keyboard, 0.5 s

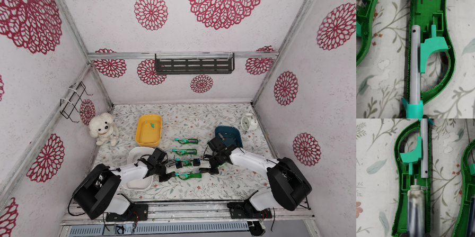R 129 829 311, -56 82 -10, -12 3 99, 14. L -24 862 302, 61 79 7, 13 -1 -99, 12. Camera 880, 0 77 64, 100 0 0

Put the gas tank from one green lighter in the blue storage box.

R> x14 L> x5
